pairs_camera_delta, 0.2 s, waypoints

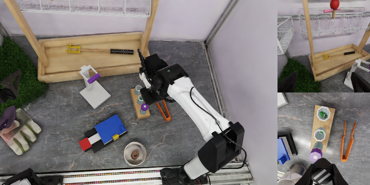R 48 25 783, -19 31 93, 90 -33 29, 30. L -415 -66 557, 17 -79 59, 97 22 2, 90. Camera 865, 11 -43 -90

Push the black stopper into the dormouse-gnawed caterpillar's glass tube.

R: position x=-17 y=-25 z=+10 rotation rx=+3.6 ry=+2.3 rz=+5.3 grip=-11 | L: position x=+0 y=+0 z=+0 grip=+1
